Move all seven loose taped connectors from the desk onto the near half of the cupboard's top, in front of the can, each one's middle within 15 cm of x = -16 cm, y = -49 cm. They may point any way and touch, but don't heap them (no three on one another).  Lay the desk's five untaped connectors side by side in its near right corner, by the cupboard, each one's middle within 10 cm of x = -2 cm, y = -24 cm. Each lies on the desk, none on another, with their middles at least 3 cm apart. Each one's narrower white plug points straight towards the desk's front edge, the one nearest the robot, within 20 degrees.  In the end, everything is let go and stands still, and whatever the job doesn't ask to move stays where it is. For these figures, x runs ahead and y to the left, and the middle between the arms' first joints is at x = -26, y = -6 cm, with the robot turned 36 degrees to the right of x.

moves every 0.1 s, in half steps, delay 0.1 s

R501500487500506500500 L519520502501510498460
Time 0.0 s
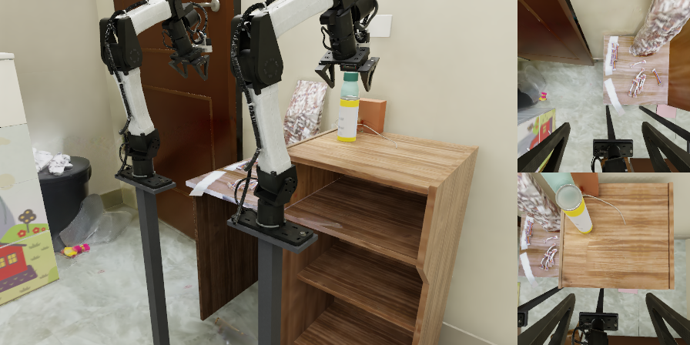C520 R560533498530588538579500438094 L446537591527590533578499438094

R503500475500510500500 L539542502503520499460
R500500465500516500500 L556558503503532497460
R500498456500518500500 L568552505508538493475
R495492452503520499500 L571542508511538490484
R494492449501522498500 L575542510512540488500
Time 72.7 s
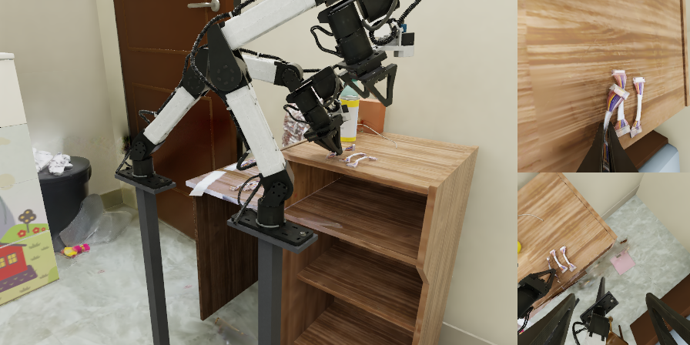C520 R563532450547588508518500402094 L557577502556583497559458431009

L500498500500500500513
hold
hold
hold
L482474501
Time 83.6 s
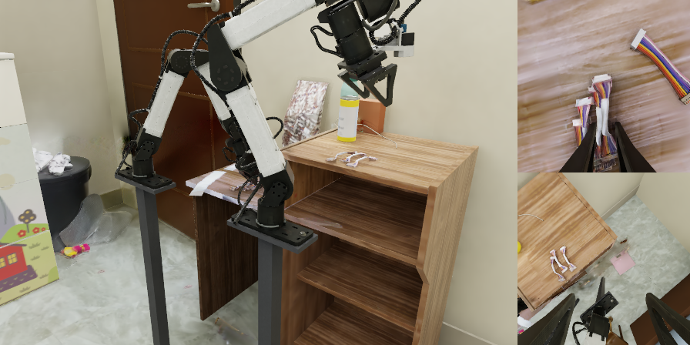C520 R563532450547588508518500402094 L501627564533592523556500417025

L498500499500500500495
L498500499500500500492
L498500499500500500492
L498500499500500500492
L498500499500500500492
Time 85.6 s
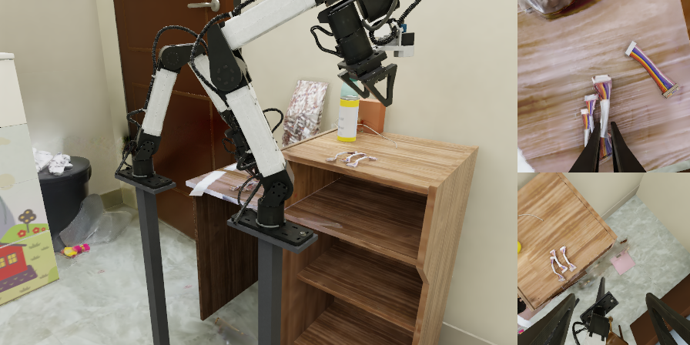C520 R563532450547588508518500402094 L501619564533592523556500417014

hold
hold
hold
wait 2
L508478486499500497500
L517454473495498496500
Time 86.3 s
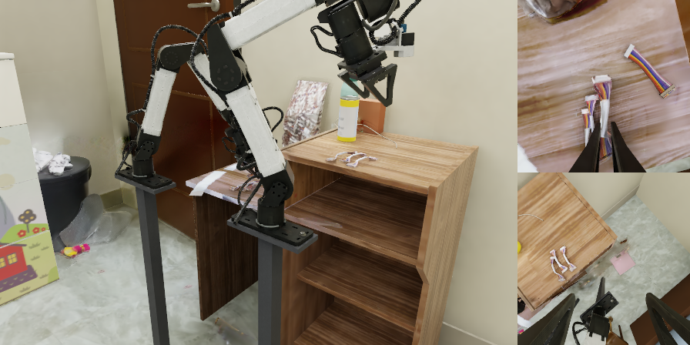C520 R563532450547588508518500402094 L501618564533592523556500417014

L522432462494498495500
L523416458493496492500
L517420457492494494500
L509428456489492500500
L505436456488492501500
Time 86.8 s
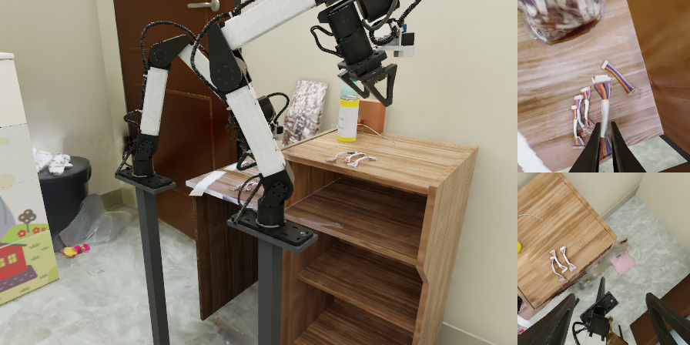C520 R563532450547588508518500402094 L507605557538590521556495417014

L505434456488492501500
L505432456489494500500
L507430455489494500500
L509430456489494500500
L509430456489492500500
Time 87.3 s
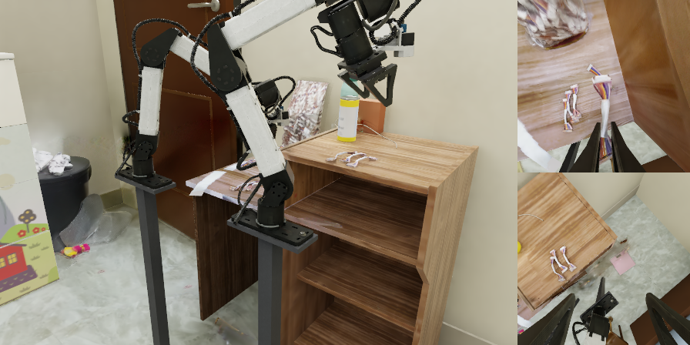C520 R563532450547588508518500402094 L512590548540590517558490419014

L512434455489492500500
L514434454489492500500
L521440453490494498500
L528448453489494500500
L534464454488494501500
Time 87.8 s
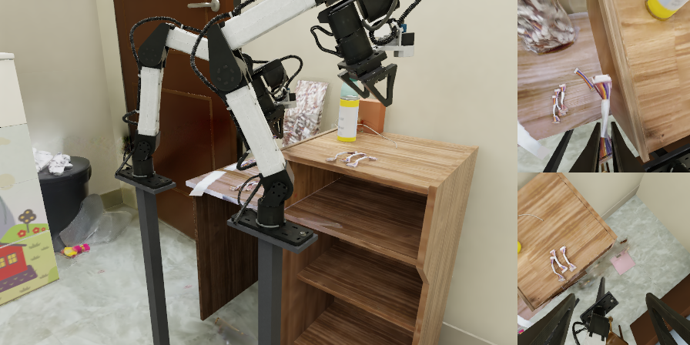C520 R563532450547588508518500402094 L518574538545588513558482421014

L541478453488494503500
L546498451487494505500
L551506451487494505500
L560512450487494505500
L564514450488494503500
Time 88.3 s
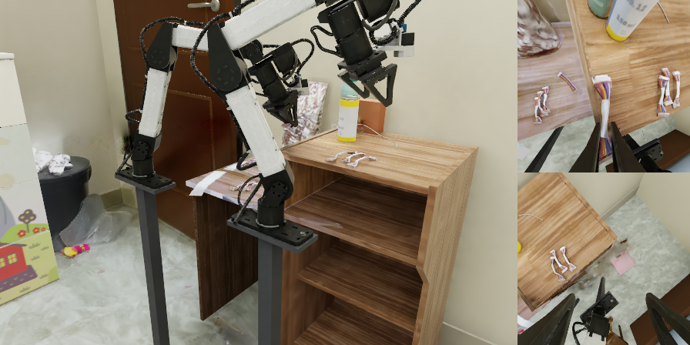C520 R563532450547588508518500402094 L529564529550586509559474424014

L568520452488496503500
L568526452488496503500
L572528453487498501500
L572530453487498501500
L572534452486498502500
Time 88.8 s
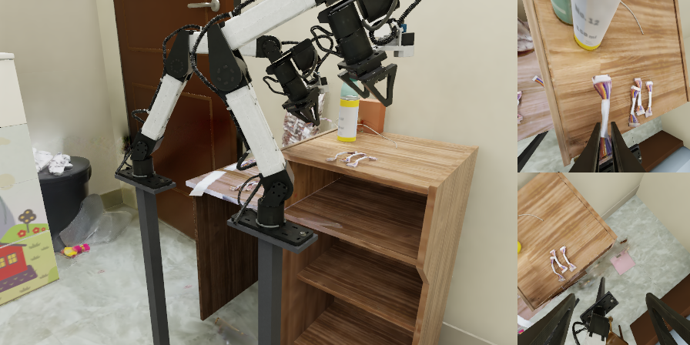C520 R563532450547588508518500402094 L544562519554584505559467427014

L570536453488498503500
L547540464491498505500
L527562475492500507500
L516572485493500510500
L519576487494500508500
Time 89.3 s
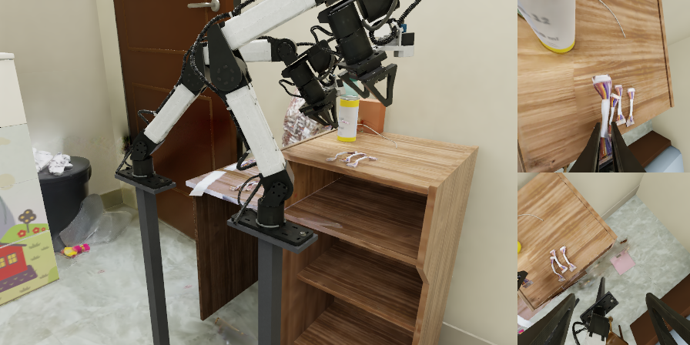C520 R563532450547588508518500402094 L554562513557582501559461429014

L521578488495500506500
L520582489497502507500
L518578490498502505500
L518572490
L515562491
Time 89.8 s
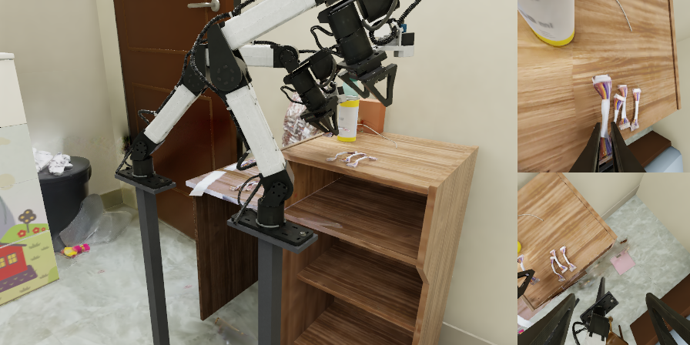C520 R563532450547588508518500402094 L555568512555584501560462430014

L515554491
L517550492
L514552493
L512548492
L512542492
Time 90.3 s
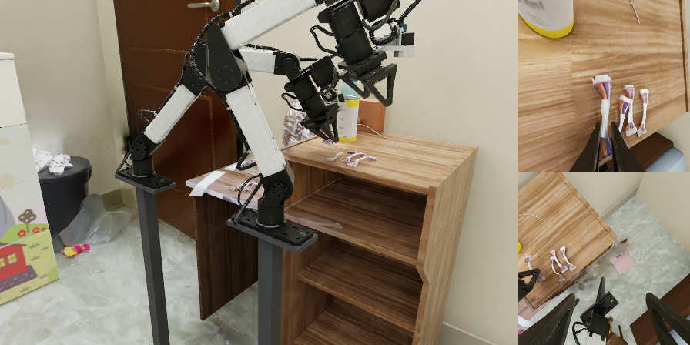C520 R563532450547588508518500402094 L555572512554584501561462430014

L512540492
L510538492
L510536493
L510534493
L510534493
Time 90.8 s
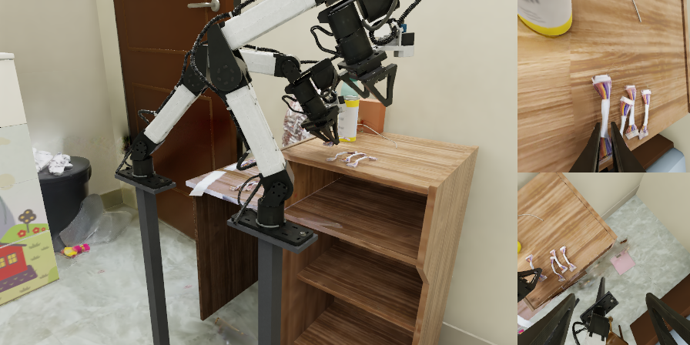C520 R563532450547588508518500402094 L555573512554584501560462430014

L508534493
L507530494
L506526496
L505518498
L503516499
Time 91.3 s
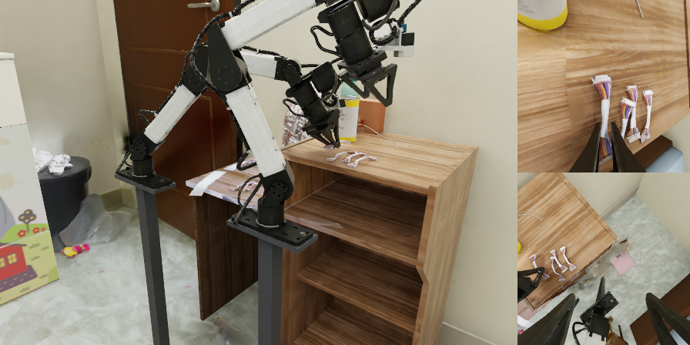C520 R563532450547588508518500402094 L556576511555584500560461430014

L500510500
L497504501
hold
hold
hold
L497500501500500500514
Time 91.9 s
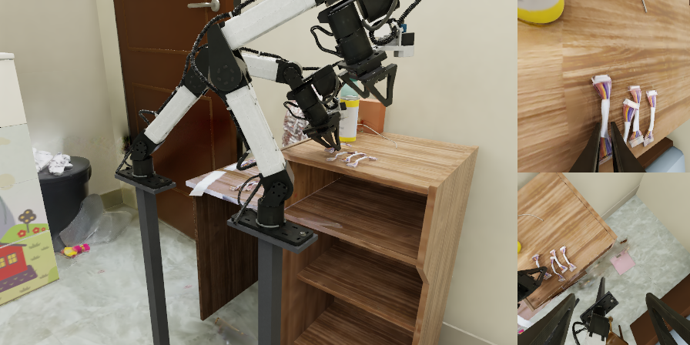C520 R563532450547588508518500402094 L557577511554584500560461430014

L499500502500500500509
hold
L499496502
L499496502
L499496502
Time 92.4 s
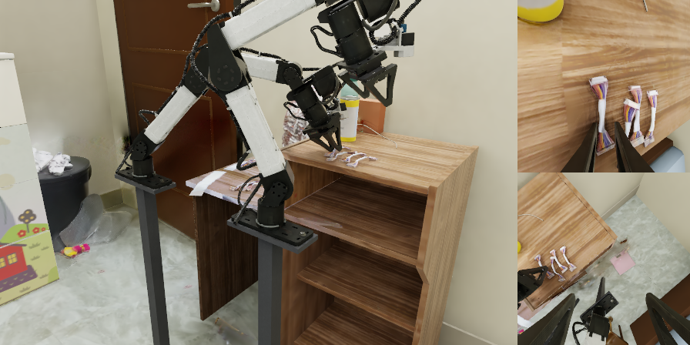C520 R563532450547588508518500402094 L557578511554584499560461430023

L499496502
L482474501
L466450502
L444438512502500501500
L426428523505500504500
L417428537507502503500
L419434549509502500500
L414452558512504503500
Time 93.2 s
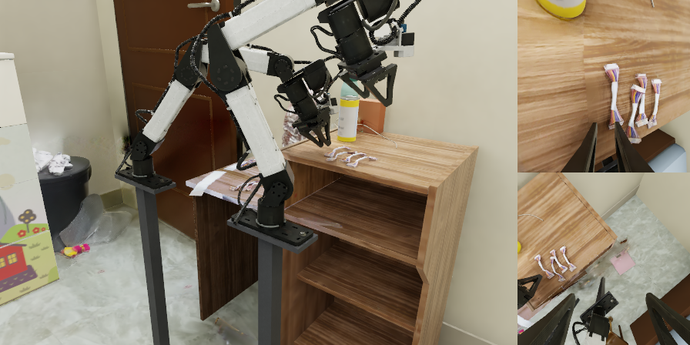C520 R563532450547588508518500402094 L547574512550586500561464429023

L420464565514504504500
L426466572514502502500
L424466571516502503500
L425466569516504503500
L425464569517504501500
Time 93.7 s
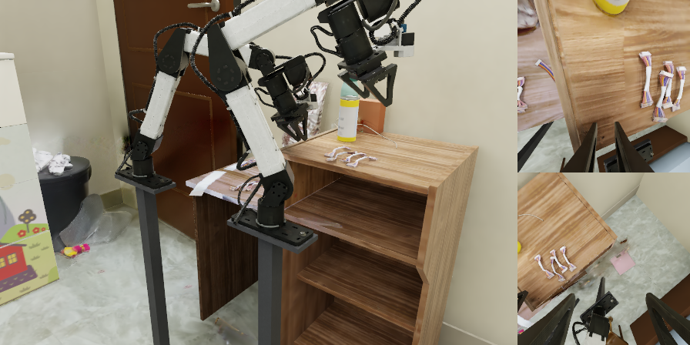C520 R563532450547588508518500402094 L532572521545589503562471427023

L422472575519504502500
L420478576518504504500
L426488576517504501500
L430494576517504501500
L443510573515504500500
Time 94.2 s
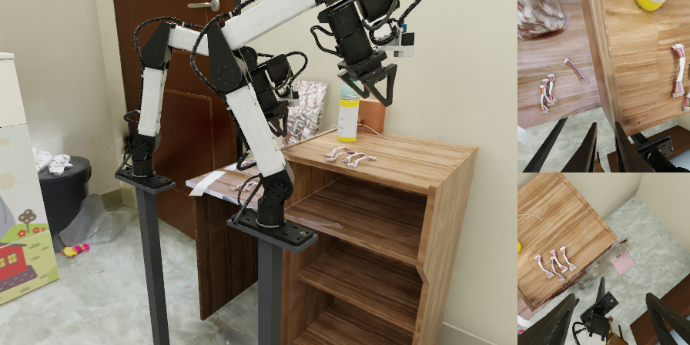C520 R563532450547588508518500402094 L517573533540591507562479425023

L460516570515506496500
L473528565514506493500
L479532561514508493500
L487532558515508491500
L494532557515508491500
